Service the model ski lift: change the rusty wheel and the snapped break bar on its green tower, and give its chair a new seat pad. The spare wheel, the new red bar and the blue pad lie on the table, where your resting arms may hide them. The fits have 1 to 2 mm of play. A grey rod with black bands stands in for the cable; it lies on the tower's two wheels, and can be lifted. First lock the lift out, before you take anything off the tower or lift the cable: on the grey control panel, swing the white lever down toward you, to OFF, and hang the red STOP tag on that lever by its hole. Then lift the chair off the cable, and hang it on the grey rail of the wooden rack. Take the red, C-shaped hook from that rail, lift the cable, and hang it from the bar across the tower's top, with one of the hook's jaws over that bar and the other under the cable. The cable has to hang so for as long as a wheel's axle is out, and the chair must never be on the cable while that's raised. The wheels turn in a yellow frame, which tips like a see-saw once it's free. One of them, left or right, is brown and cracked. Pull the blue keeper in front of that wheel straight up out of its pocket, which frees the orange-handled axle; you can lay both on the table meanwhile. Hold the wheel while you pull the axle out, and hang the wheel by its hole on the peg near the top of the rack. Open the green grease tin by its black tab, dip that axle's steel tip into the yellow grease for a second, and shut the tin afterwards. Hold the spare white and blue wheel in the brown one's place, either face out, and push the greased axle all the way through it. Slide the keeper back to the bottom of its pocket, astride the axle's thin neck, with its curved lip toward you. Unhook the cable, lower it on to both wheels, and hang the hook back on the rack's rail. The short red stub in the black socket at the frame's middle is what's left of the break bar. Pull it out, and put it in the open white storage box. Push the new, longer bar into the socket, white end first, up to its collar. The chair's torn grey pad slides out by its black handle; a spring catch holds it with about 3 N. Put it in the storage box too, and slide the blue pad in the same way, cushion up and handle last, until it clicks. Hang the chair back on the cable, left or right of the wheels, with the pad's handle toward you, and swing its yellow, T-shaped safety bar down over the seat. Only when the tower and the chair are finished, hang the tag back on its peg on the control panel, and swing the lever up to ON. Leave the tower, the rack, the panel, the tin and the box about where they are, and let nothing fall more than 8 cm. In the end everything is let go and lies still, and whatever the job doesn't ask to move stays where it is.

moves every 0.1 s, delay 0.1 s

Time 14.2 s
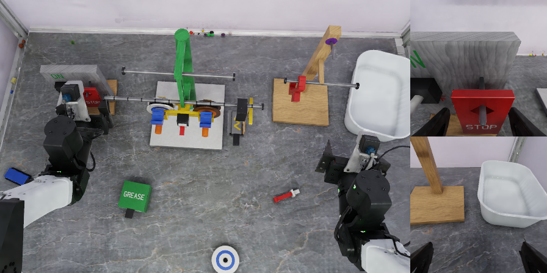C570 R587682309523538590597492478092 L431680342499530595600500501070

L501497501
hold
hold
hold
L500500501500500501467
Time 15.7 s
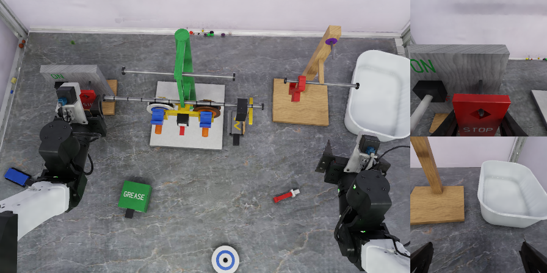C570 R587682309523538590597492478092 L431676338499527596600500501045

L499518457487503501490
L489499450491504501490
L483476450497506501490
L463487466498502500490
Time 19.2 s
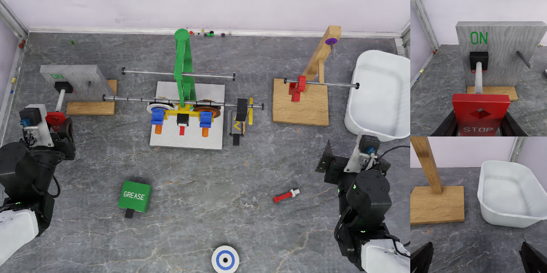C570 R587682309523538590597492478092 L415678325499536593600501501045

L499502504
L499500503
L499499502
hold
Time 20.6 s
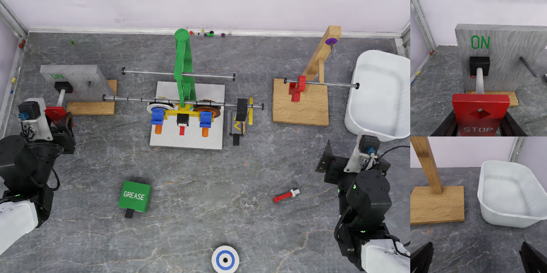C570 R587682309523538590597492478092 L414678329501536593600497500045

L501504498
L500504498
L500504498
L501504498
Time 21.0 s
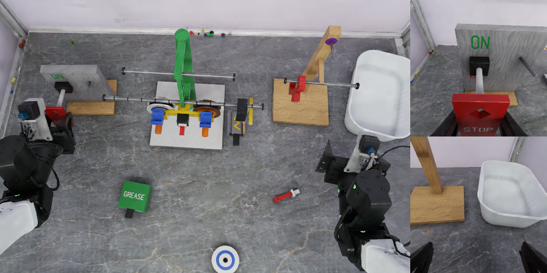C570 R587682309523538590597492478092 L414678329501536593600497500045

L501503498
L501504498
L501503498
L501504498
L501503498
L501503498
L501503498
L501503498
L501503498
L501503499
hold
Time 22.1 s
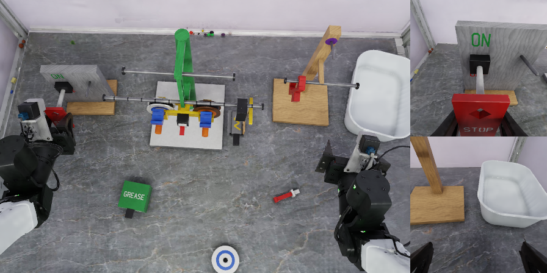C570 R587682309523538590597492478092 L414679329501537593600496500045

hold
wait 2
L501499501
L501499503
L501499504
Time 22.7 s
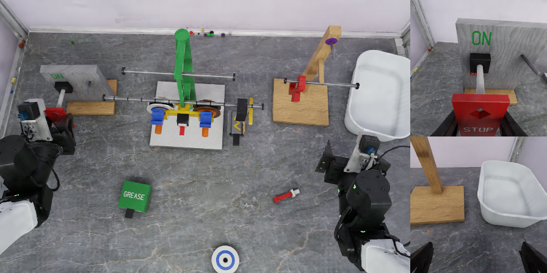C570 R587682309523538590597492478092 L414679329501538593600495501044

L501500504
L501503503500500500504
L500500500500500500490
L500500500500500500493
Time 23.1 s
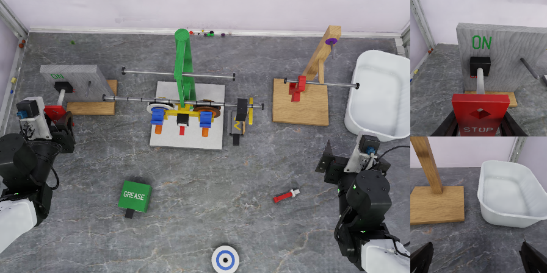C570 R587682309523538590597492478092 L414678329501537593600495501044

L500500500500500500493
L500500500500500500493
L501500489499501502490
L503500477498501503490
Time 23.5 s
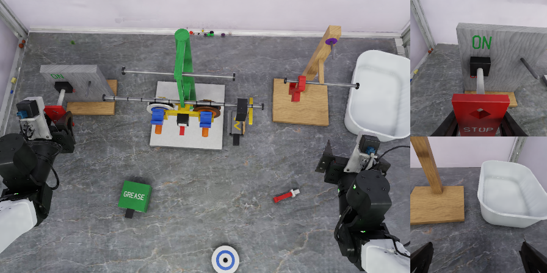C570 R587682309523538590597492478092 L414678329501537593600495500044

L502497473498501504490
L500496473498500504504
L500499494499500503500
L502505510500500502490
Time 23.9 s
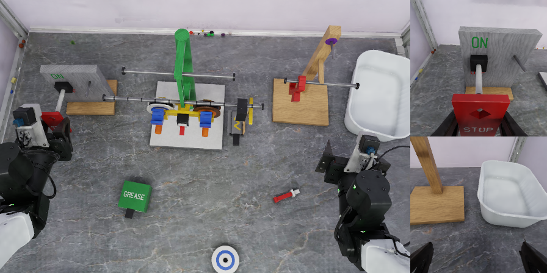C570 R587682309523538590597492478092 L414674324501536593600497500044

L502508512
L501504510
L499499503500499500504
L497501500499499499500
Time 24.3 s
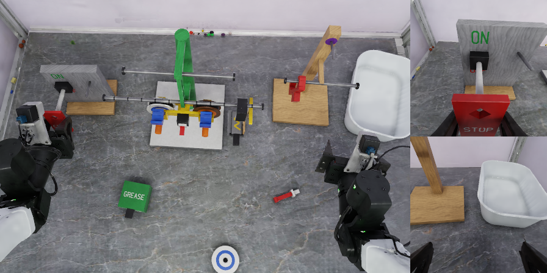C570 R587682309523538590597492478092 L415677326501539592600497500044

L497502499499499499490
L498503498
L498502499
L498502499499499500504
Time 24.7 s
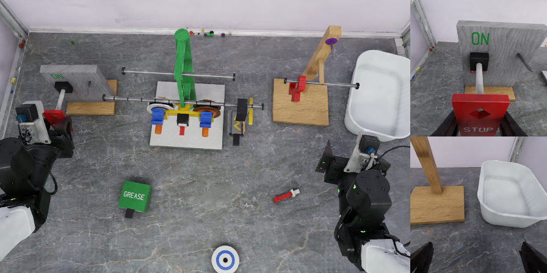C570 R587682309523538590597492478092 L414677326501539592600496500044

L498502499
L498501499500499500490
L498501499
L498501499500499500504
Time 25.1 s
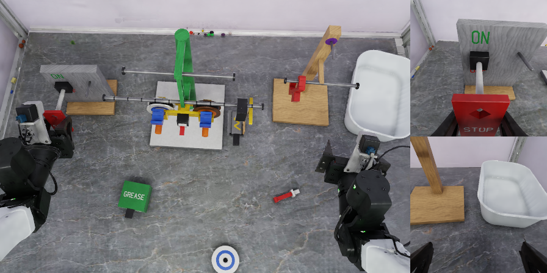C570 R587682309523538590597492478092 L414678326501539592600496500044

L498501499
L498501499500499501490
L498501499
L498501499500499501504
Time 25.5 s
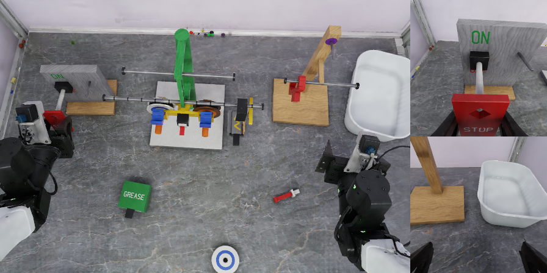C570 R587682309523538590597492478092 L414678326501539592600496500044

hold
L498501499500499501490
L498501499
L498501499500499500504
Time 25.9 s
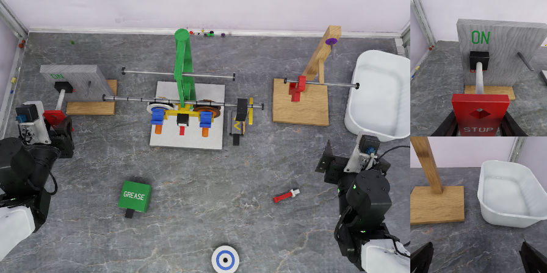C570 R587682309523538590597492478092 L414678326501539592600496500044

L499501502
L499502504500499500490
L499502507
L499502509500500500504
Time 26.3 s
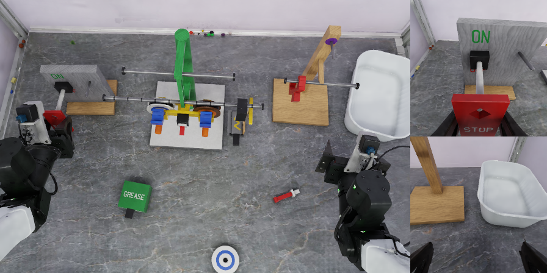C570 R587682309523538590597492478092 L414679326501540591600496501044

L500499508
L500497506502500500490
L501498504
L501498504501500500504
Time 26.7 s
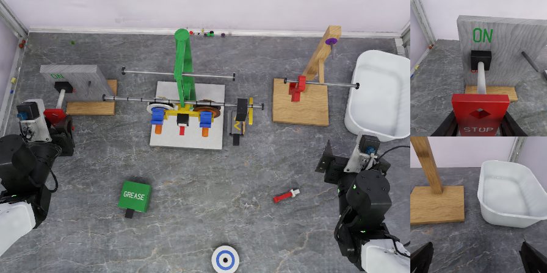C570 R587682309523538590597492478092 L414679328501540592600496501044

L501499503
L501498503501500500490
L501498503
L501498503501500500504
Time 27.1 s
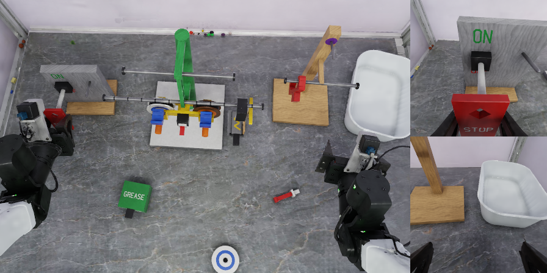C570 R587682309523538590597492478092 L414679328501540592600496501044

L501498503
L501498503501500500490
L501498503
L501498503501500500504
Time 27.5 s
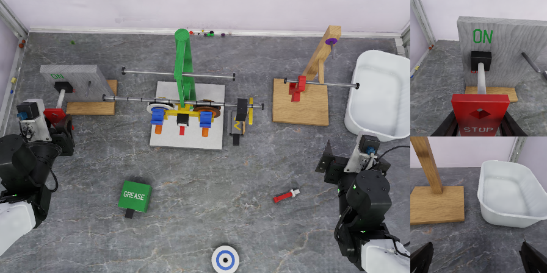C570 R587682309523538590597492478092 L414679328501540592600496501044

L501498503
L501499502501500500490
hold
L500500500500500500504
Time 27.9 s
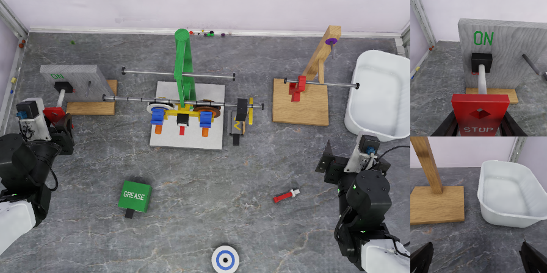C570 R587682309523538590597492478092 L414678328501539592600496501044

hold
hold
L502500501500500500490
L503500501
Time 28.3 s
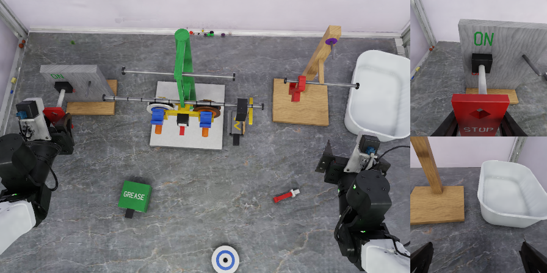C570 R587682309523538590597492478092 L414678328500539592600496501044

L503500501500500500504
L503500501
L502500501
L502500501500500500490
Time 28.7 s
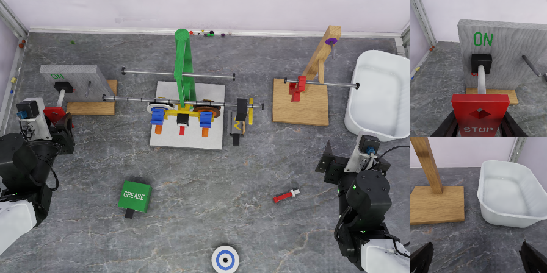C570 R587682309523538590597492478092 L414678329500539592600496502044

L502501500
L502501500499501500504
L502501500
L502501500
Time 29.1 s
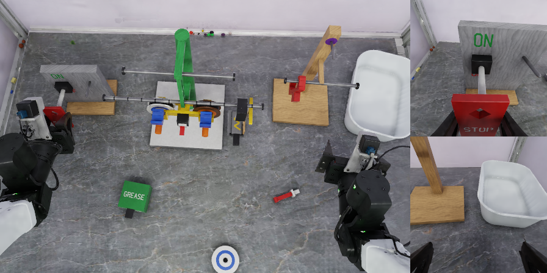C570 R587682309523538590597492478092 L414678329500539592600496502044

L502502499499501500490
L502503499
L502503499499500500504
L502503499
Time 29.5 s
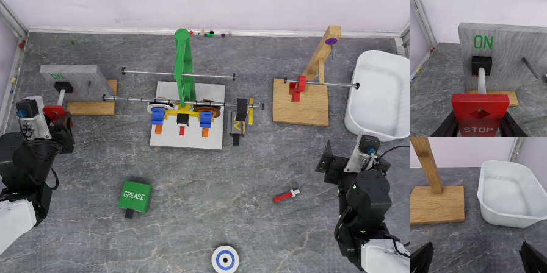C570 R587682309523538590597492478092 L414678329500539592600496502044

L502503499
L502503499499501500490
L502503499
L502503499499501500504
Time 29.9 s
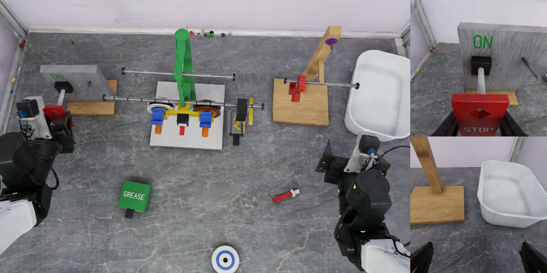C570 R587682309523538590597492478092 L414678329500539592600496502044

L501503499
L501503499
L501502499
L501502499
L501502499499500500490
L501502499
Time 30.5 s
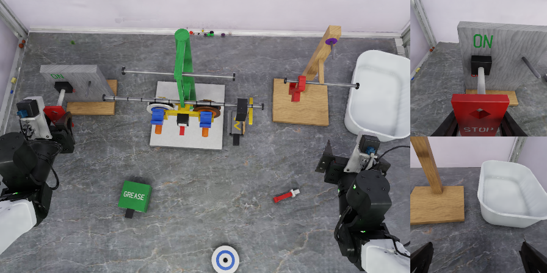C570 R587682309523538590597492478092 L414678329500539592600496502044

L501502499499500500504
L501502499
L502502499
L501502500
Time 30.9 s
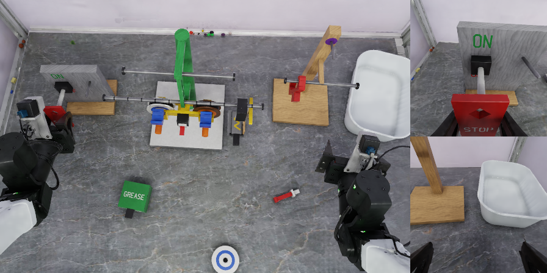C570 R587682309523538590597492478092 L414678329500539592600496502044

L501502502
L500502503
L500502504
L500502505
